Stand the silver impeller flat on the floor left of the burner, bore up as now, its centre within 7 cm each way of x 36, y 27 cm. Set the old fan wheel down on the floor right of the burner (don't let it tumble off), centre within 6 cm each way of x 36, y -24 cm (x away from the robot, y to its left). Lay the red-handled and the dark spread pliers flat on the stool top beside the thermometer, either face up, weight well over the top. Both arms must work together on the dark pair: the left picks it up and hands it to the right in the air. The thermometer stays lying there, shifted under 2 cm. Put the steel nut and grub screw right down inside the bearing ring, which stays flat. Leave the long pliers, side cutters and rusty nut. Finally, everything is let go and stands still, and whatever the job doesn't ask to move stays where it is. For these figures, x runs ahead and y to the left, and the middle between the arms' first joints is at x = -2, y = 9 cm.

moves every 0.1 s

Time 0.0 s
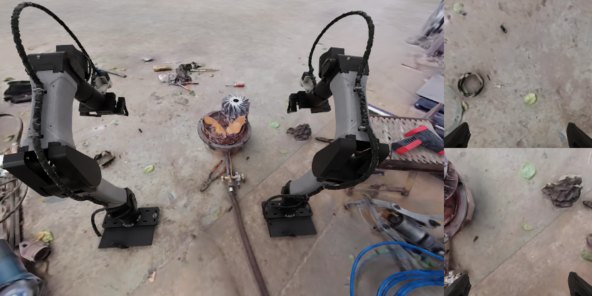C549 R581604393498589545600500505093 L407605383500590543600496509093

R509506504499508501500 L489509504499494499500
R517512509497515502500 L478517508498488499500
R525517513496522503500 L469525512497483499500
R529519516496526503500 L465528515496481498500
R531519517497527503500 L464528516497480498500
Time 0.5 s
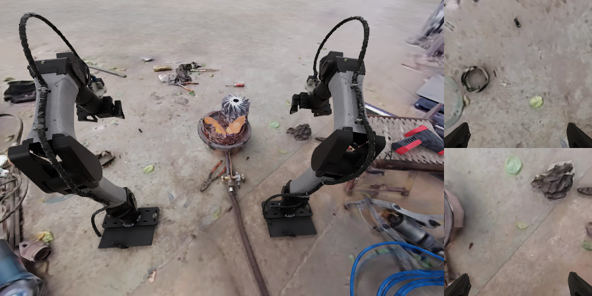C549 R587610396504591540599502486093 L398612385495592538597495523093

R531518517498528503500 L463526516498480499500
R532517517498528503460 L463526516499481499460
R532518517498529503460 L463525516499481499460
R533519517498529502476 L463527516499481499467
R533518517499529502500 L463527516498481499487
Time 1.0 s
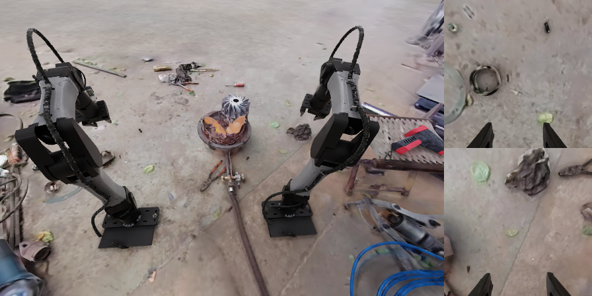C549 R598618402512594532589504455052 L384623391489594532589495545046

R534517517500529501500 L463527515498482499493
R535517517500529501500 L463527515498482499500
R536516518500529500500 L463527514499483499500
R537515519501529500500 L463526514499483500500
R537515519501529499500 L462525514499483500500
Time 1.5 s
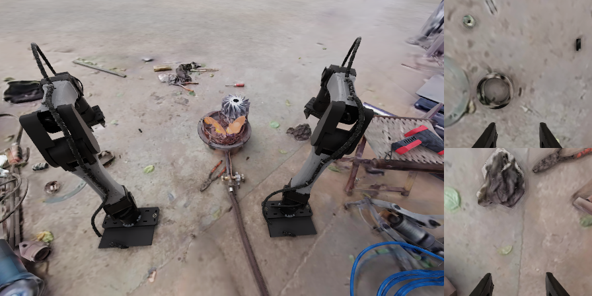C549 R610628408519596522569503428051 L371635395486596525578495562042

R537516518501530499500 L462524514499483500500
R537517518501530499500 L461523515499484500500
R537518518500530498500 L461521516499484501500
R537519517500530498500 L461521515499484501500
R537519516500529497500 L462522514499484500500
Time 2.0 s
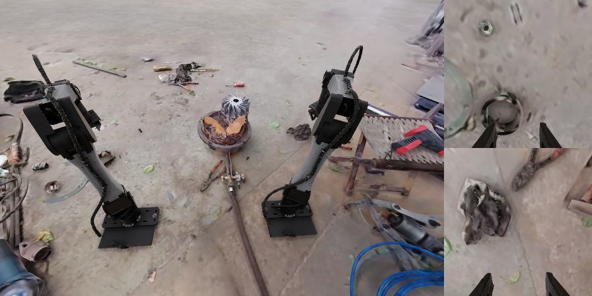C549 R623638415524596512541501409051 L357646401484597518565497576042

R537521514500529497500 L462523513499484500500
R537521513499529497500 L461524512498485500500
R537522513499529496500 L462525512498485500500
R536523512498529496500 L463525511497485500500
R525515503497521497500 L474517506498489500500
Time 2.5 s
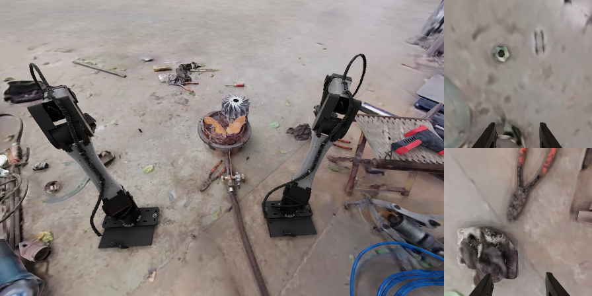C549 R635647423528596505513502401051 L345656406482597514553498585042

R522514500497520498500 L477516504498490500500
R520512498497518498500 L480514502497490500500
R521512501497518497500 L478515504497490500500
R516512497496514498500 L484515500496492499500
R513512494495512498500 L492512495496495498500
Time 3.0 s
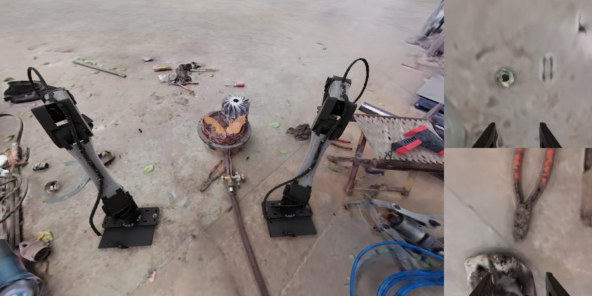C549 R643652427531595500492503400051 L336661410480597511544499590042

R512509493495511498500 L498506493497496498500
R513508495495511498500 L499502494497497499500
R512509494495510498500 L498502495498498499500
R510510491494509499500 L498502495498498499500
R508509490494508499500 L498503495
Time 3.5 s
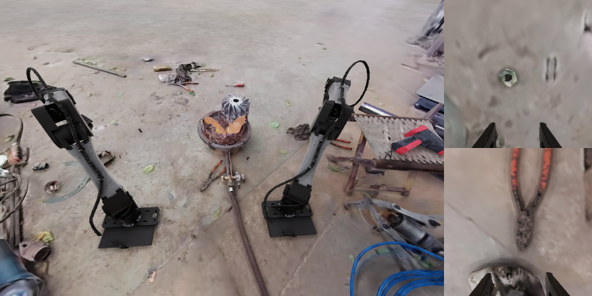C549 R646655429532595497483503401051 L335662409481598510543499590042

R509508492495508499500 L499504496
R509508492495507499500 L500504497
R507507490494506499500 L501502499
R505506488494505499500
R503504487494504499500
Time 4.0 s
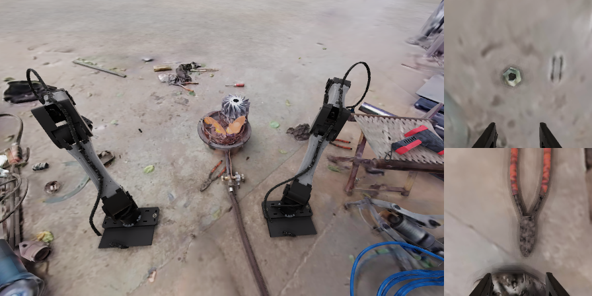C549 R648656430532595496478503402051 L335663408482598508542500591042

R503503488494503499500
R503503489495502499500
R503503489495502499500
R502504491496502500500
R501504493496501500500
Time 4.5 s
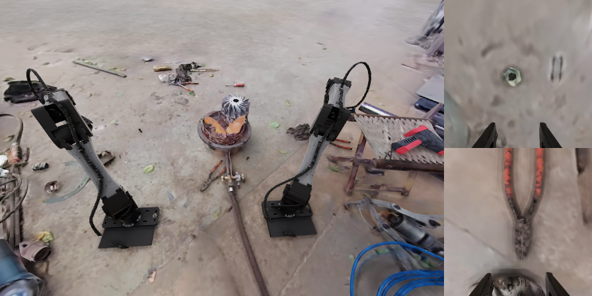C549 R649656428533594492476500403051 L335663408482598508542500591042

R500504495
R500503499
hold
R500499502
R500498502
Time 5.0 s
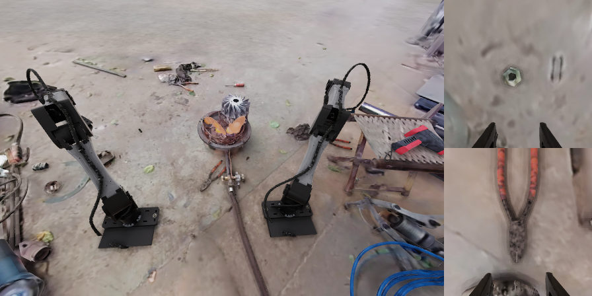C549 R649658427532594489476497403051 L335663408482598508542500591042

R500497501
R500497501
R500497501
R500498501
R500498501
R500498501
R500498501
R499498501
R500498501
R499498501
R500497501
R500497501
R505508499500500497500 L493504502500492500500
R510519497500500494500 L486508504500485501500
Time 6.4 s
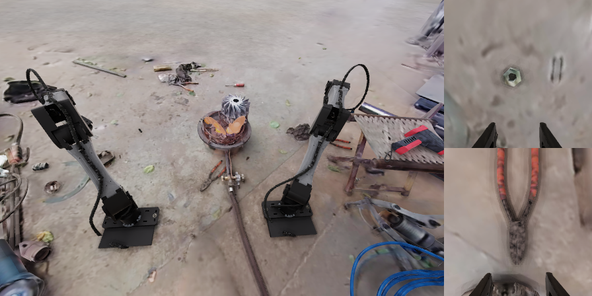C549 R649661426532594488476496403051 L335662408481598509539500592042

R515527495500500492500 L481515505499482501500
R521524501503500490500 L480524503498483500500
R524518506505500490500 L485533499497488498500
R523515508505500492500 L487535496497492498500
R518513506505500494500 L488530497498495499500
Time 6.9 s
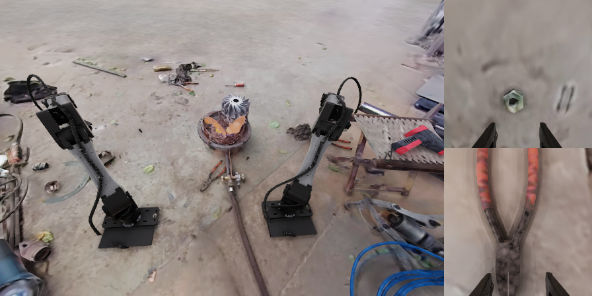C549 R653673424537592487475496403051 L329670410480598505526500597042

R515514505503499495500 L488526500500497500500
R510514502501499497500 L490522501
R510510502501499497500 L492522500
R508508502 L495520498
R505507499 L497517497
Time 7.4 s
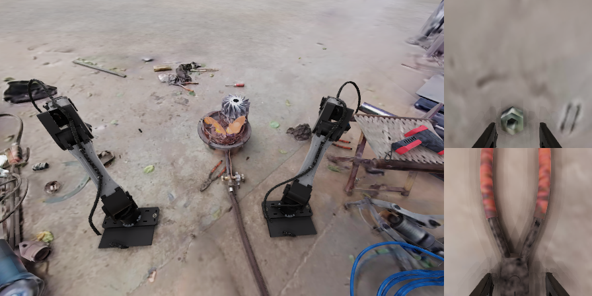C549 R655677424539591489476499403051 L326674411478597506524499597042

R504505498 L499515497498499498500
R503505498 L499514496498499498500
R503504497 L499514496498499498500
R503504497 L499514496498499498500
R503505497499500500461 L500512497498499498469
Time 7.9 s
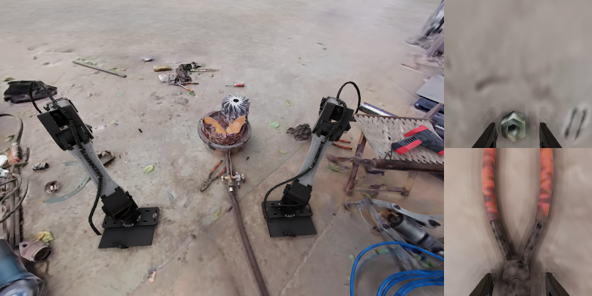C549 R655677424540591489476499403042 L326677410479598505524500597035

R502505498499500500461 L500508498498499499469
R501505498499500500480 L500502499499499500483
R500504498499500501487 L500500500500500500490
R500504497499501501487 L500500500500500500490
R500504498499501501487 L500500500500500500490
R497489497 L508483497
R493474496 L515466494
R491460492 L524459487498504500490
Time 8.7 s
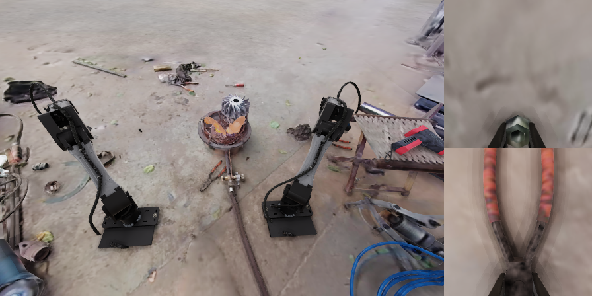C549 R655677423539591488476497403025 L327677409481598503523501597022

R489447488 L530451481497509501490
R489435486 L533451479498514503490
R489424486505500497490 L535456480498518504490
R493431491506500496490 L525468487500515504490
R496446496506500496490 L523474488500516505490
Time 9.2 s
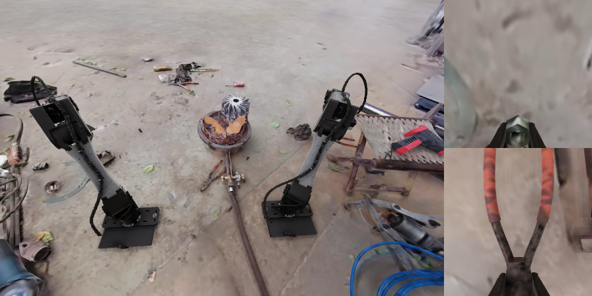C549 R652664418537592485477494403025 L339668399483599499534507594022

R498465499505501497490 L523477486500518505490
R499475501504501497490 L531477480498520504490
R500475503505501497490 L532473481499522505490
R500476504505500497490 L531473482500523506490
R501477505505500496490 L532477480499524505490
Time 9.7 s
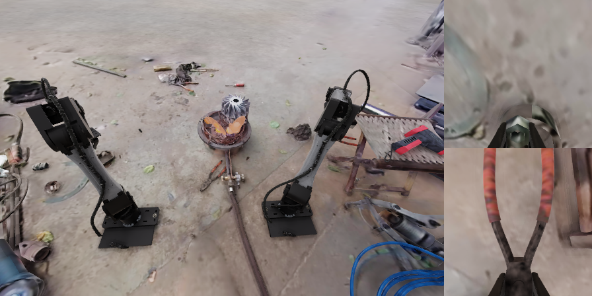C549 R651661417537592485477494403025 L352665389483598496553512584022

R501481505505500497490 L521481488500518505490
R501488504503501497490 L519485490500517504490
R501497503 L517487491501515504490
R501503501 L521489487500515503490
R501505500 L515486493501512503490
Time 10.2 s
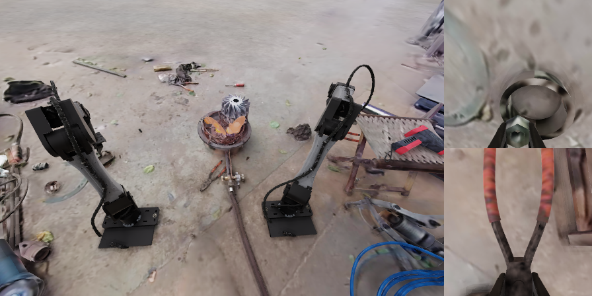C549 R652655418540591489475499403025 L360665382482598495565515574022

R501505500 L511486496502511504490
R501505500 L510489497502510504490
R501505500 L512491494502509503490
R501505500 L511490496502509503490
R501505500 L509488498503508503490
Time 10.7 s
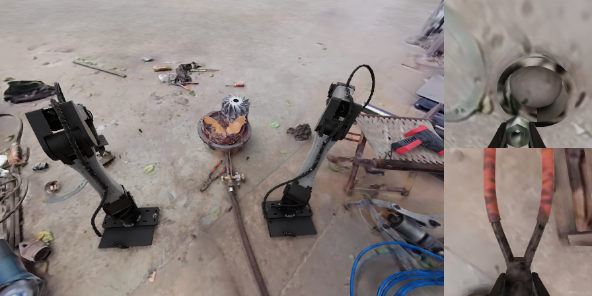C549 R652655418540591489475499403025 L364665379481598495571517568022

R500505500 L509489498503508503490
R500505500 L509489497502508503490
R500505500 L509490497502508503490
R500505500 L507490500502506503490
R499505500 L505490501503505503490
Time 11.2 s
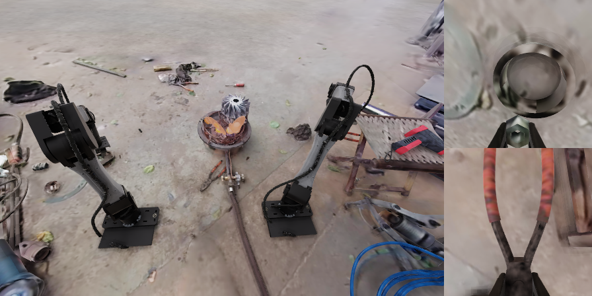C549 R652656418540591488475499403025 L367665377481598495574518564022

R499503500 L503489502503504503490
L502489502503504502490
L502489502503504502490
L502489502503503502490
L502490502503503502490
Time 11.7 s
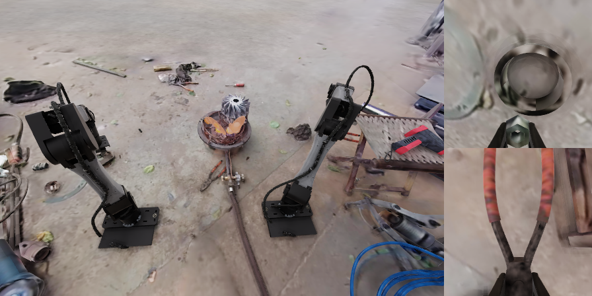C549 R652656418540591488475498403025 L367663377479598497575518563022

L502495501
L502499500
L501502500
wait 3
R497486500501496500490 L497502508
R494471500501492500490 L493502516
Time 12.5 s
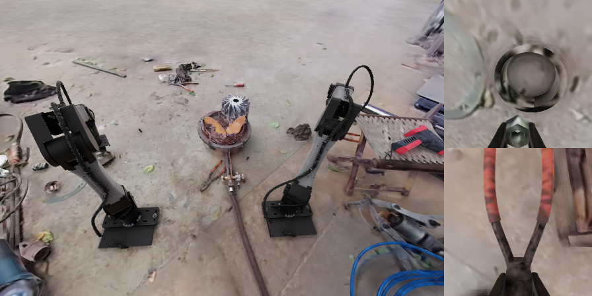C549 R652656418540591488475498403025 L367662378478598499576518562022

R491457500502489499490 L490502523
R492459501503491499490 L490501519
R490450501504490498490 L493505511
R489442500505489498490 L495509505
R488434499505487498490 L494513504
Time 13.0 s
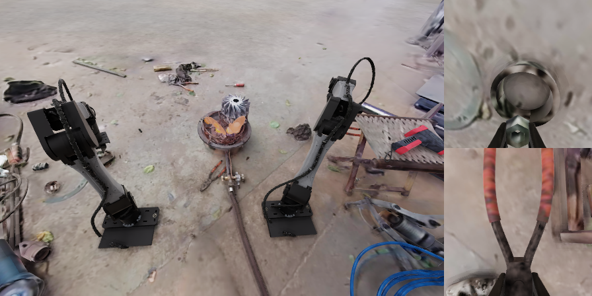C549 R649647419541591490486496401025 L365663383478598499577518561022

R490444498505489498490 L495512503
R489443497506489498490 L495514502
R486445495505488499490 L495516500
R485440497505487499490 L495520499
R487450498505489499490 L496517499
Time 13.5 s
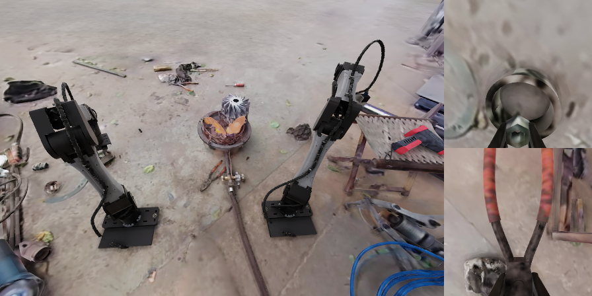C549 R647629419545589499498500400025 L364667384478597500577518561022

R486451497507488498490 L496517499
R485458495505487498490 L495516500
R484450496507486497490 L494519499
R484440493511485496490 L494521498
R485433489513485494490 L493521498
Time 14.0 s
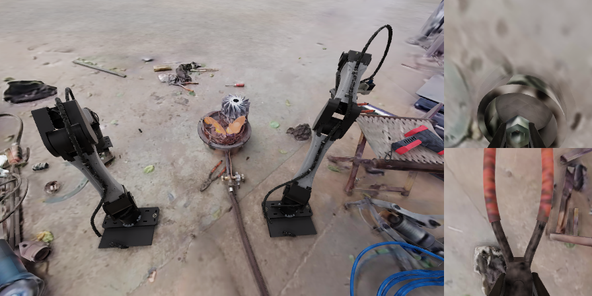C549 R644619419547588506510502400025 L364671385478597500577518561022

R486439486512486495490 L493518498
R488445479510487496490 L493517499
R490455475507487498490 L494516499
R491465469505488500490 L495513498
R494470462503490501490 L496510497
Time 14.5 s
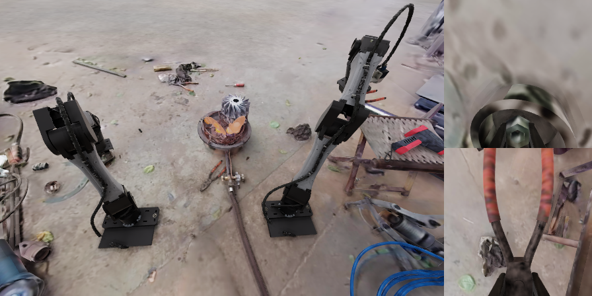C549 R640601409549585518524507403025 L362676385477597500577518561022

R496475458503492501490 L497508497499498499514
R496477459504493501490 L497507497499498499508
R495481460505494501490 L498507496
R496482462506495501490 L499506496
R496483463506496501490 L502493497
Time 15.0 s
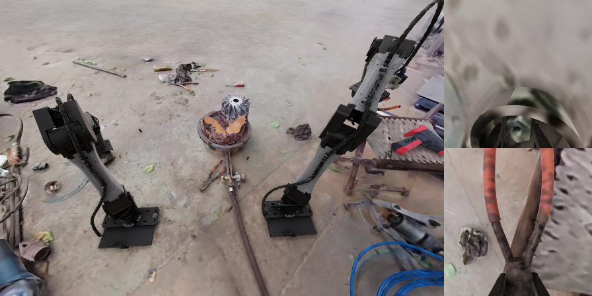C549 R640597390546588515525504403025 L362677384478597499577518561030

R497484464507496501490 L506479499
R496487478507495500490 L510468502
R495490491507495500490 L511458507501500500500
R496491504507494499490 L515457520504500500500
R497493509507494499490 L521464530505500499500
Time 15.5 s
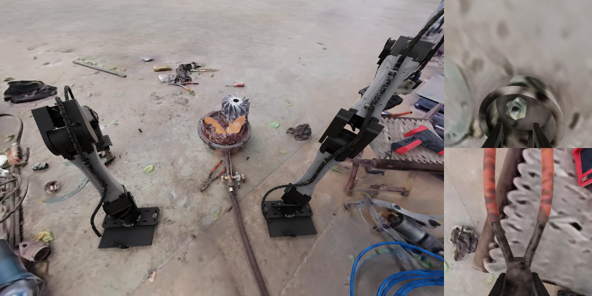C549 R640594380545588515524504403025 L364669387479598499577518561030

R497493509507495499490 L527474535504499497500
R498493508507496499490 L529480536504498496500
R499492507507497499490 L529487536502498495500
R500491506506498498490 L529491534501497494500
R500492504505499498490 L529492535501497494500
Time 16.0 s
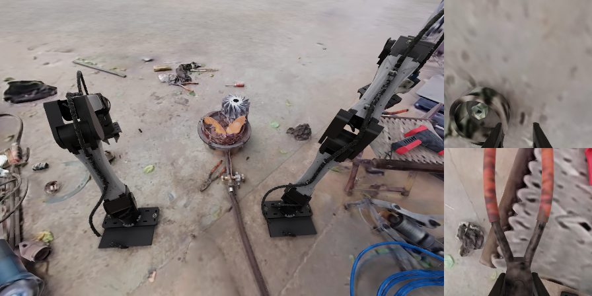C549 R639594382543588521528509404025 L373663402481598504579513560030

R501495503503500498490 L529492535502497494500
R502498502 L529493536502496494500
L529494536501495494500
R501502500 L529496536501494494500
R501502499 L530498535500493494500
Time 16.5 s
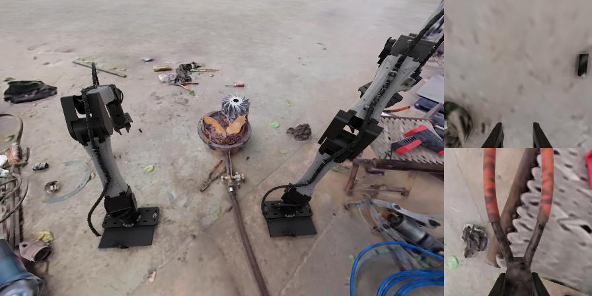C549 R639592383545586523528511405025 L382662418486599506578507563030

R501502499 L523498521500494495500
L521498518499494495500
L520498516499495496500
L519497521500495496500
L518498514500497497500
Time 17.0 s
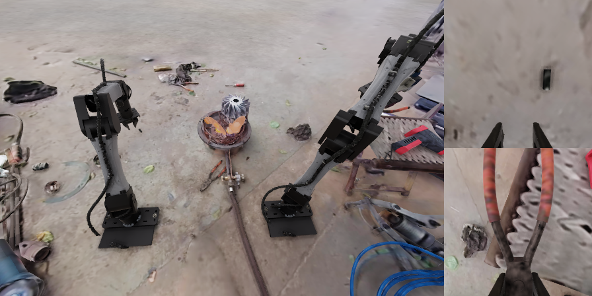C549 R639592383545586523528511405025 L387663427489599507575504566030

L517499510499497497500
L514498508498497497500
L513497510499497497500
L514498509499498497500
L514498506499498497500
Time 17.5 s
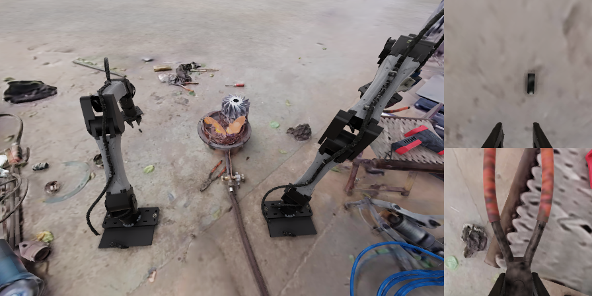C549 R639592383545586523528510405025 L391664432491599507573502568030

L513498506499498497500
L513498507499498498500
L513499507
L512498504
L510498501
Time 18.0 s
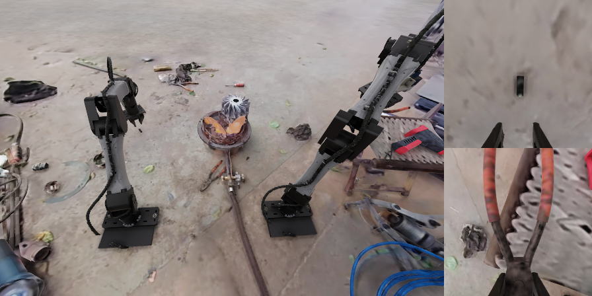C549 R639592382545586523528510405025 L393664435492599507572501569030

L507497499
L507497500
L506497501
L506497501
L506498500
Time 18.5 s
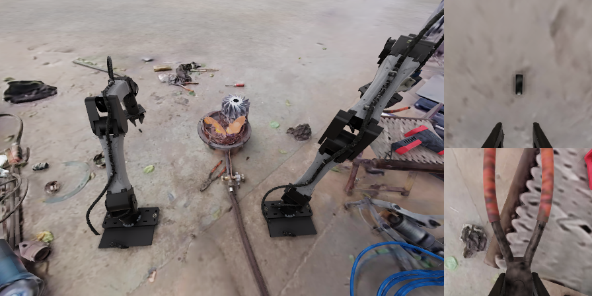C549 R639592382545586523528510405025 L393663435492599507572501570030

L505499499
L503500499
hold
hold
hold
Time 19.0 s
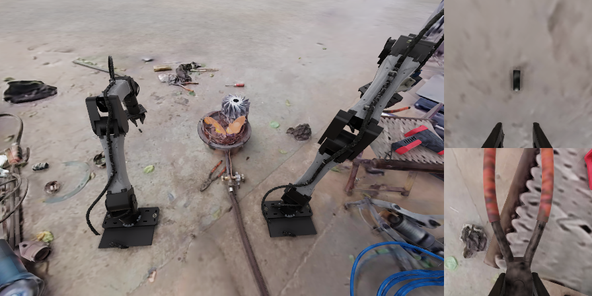C549 R639592382545586523528510405025 L395663435493600506572501570030

hold
R502509498498500502490 L495513504500501500500
R505516496497500504490 L490525508501502499500
R507523494495500505490 L488534510
R509524494496499505490 L488537511
R507518499499497503490 L487532508
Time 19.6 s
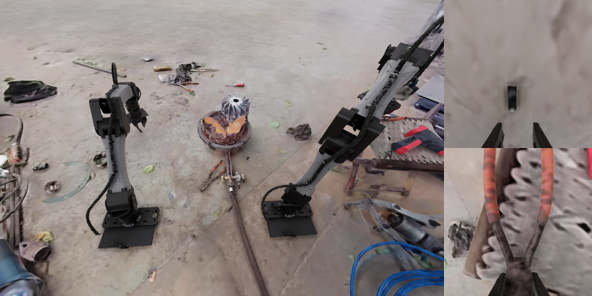C549 R641600379540590515525505403025 L393672437494600505572501569030

R504513502501497501490 L489526507
R501507504503497499490 L491519505
R499504504504497498490 L492516504
R497500502503497498490 L493512501
R496498501503497499490 L494509500
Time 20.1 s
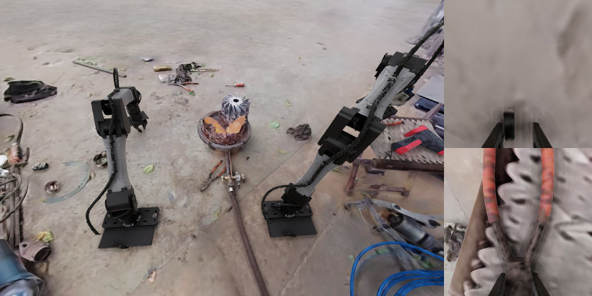C549 R643605380540590515525505403025 L392678439494600506573500569030

R496498501502497500490 L495507498
R496497501502497500490 L495506498
R495497501502497500516 L495506498
R495497501502497500516 L495506497
R495497500501497500513 L496505497499501500476
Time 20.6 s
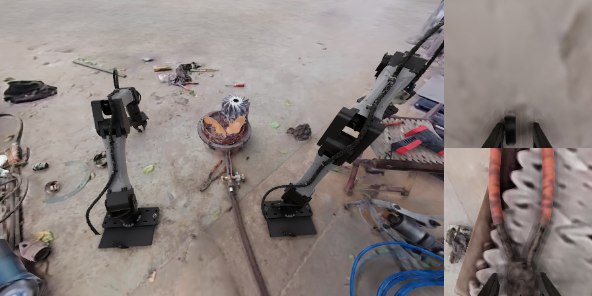C549 R643603380542589517526507404040 L391678439494600507573500568030

R494502498499498502500 L497504498499501501476
R490492498500498501500 L498503498499501501489
R486480498502498499500 L499503498
R484470497503499497500 L499503498
R478472500501492497500 L499503498
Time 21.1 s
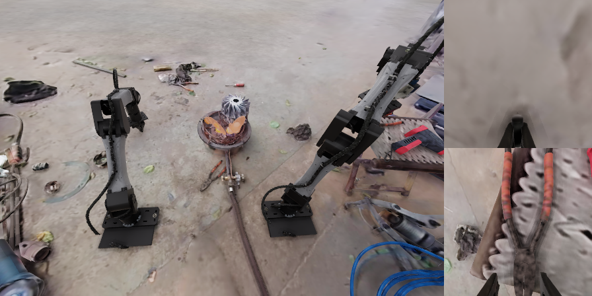C549 R641598381544587522529509405040 L391678439494600507574500568009

R472482501496486498500 L499503498
R467496503492480499500 L501492495
R466502505490477499500 L504480492
R466504506490475498500 L507469489
R466506506490475498500 L509457487
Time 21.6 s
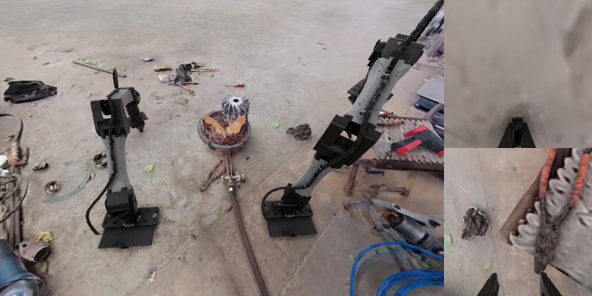C549 R629592384542586530554503416040 L391678438494600505574501568009

R468507507490474498540 L507458489
R468508507490474498540 L504461495
R469508507490474497529 L503468499503499501500
R469508507491474497509 L503475500503499501500
R469507507491474497500 L502476502504499502500
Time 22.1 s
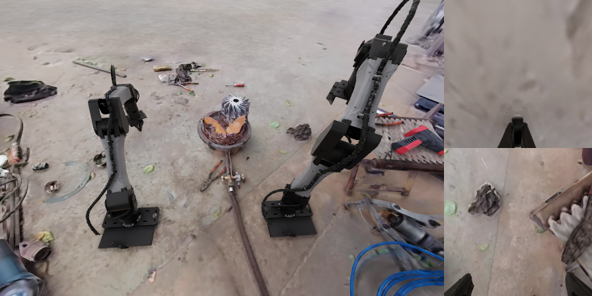C549 R617594389535587535578493438088 L392673435495600503574502568009

R470506508492474497500 L502477503504499502500
R470506508492474496500 L502478503504499502500
R470507508492474496500 L502481503504499501500
R470506508492474496500 L501489503
R471506508493474496500 L499497501
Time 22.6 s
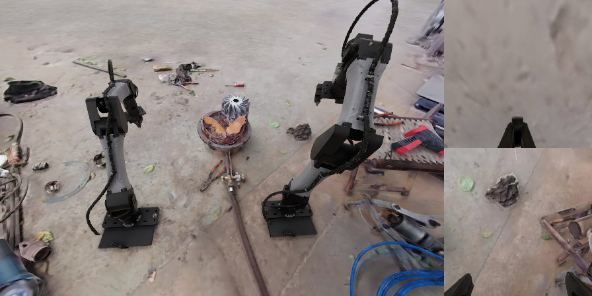C549 R606595392529587539593485465088 L393667436494600507573500568009

R471506507493474495500 L499503500
R471507507493474495500 L499504499
R470506508494474495500 L499504499
R471506508494474495500 L499504499
R471506509495474495500 L499504499
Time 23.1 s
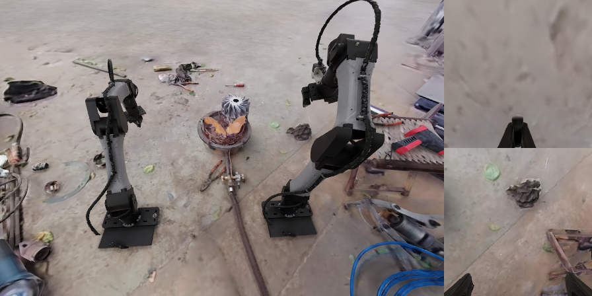C549 R594597396520588542597477503088 L392667436494600507573500568009

R471506510495474495500 L500504499
R471507511495474495500 L500504499
R470508511495474495500 L500504499
R470510512495474495500 L500504499
R470512513495473494500 L500504499
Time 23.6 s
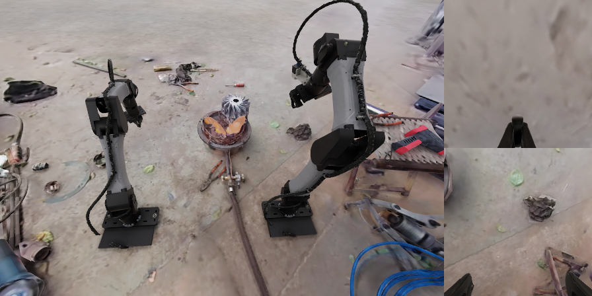C549 R582597399512588545589470535088 L392667436494600507573500568009

R470513515495473494500 L500504499
R470514516494473494500 L500504499
R469514516495474494500 L500504499
R469514515495474494500 L500503499
R468512514496474494500 L500504499
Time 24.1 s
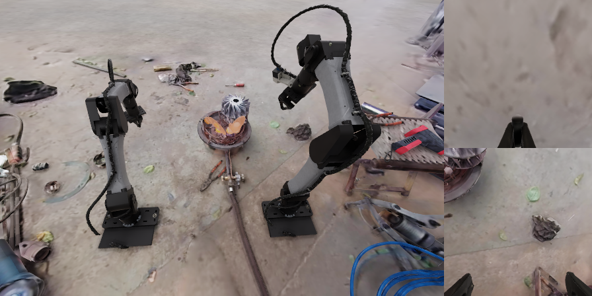C549 R572600403505589545571465561088 L392667436494600507573500568009

R468513514496473494500 L500503499
R467514515496473494500 L500503499
R467514515496473494500 L500503499
R466513515497473493500 L500503499
R466512515497473493500 L500503499
